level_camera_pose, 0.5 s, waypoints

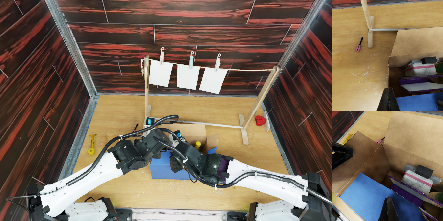R 25 683 316, -46 66 59, 87 18 46, 0. L -61 652 350, 9 73 68, 99 0 -13, 3. Camera 893, 0 78 63, 100 0 0
R506671329454566559587518546000 L485663338509573568599500487003

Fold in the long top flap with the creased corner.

R506671329454566560587518546000 L485665337510574567599499487014
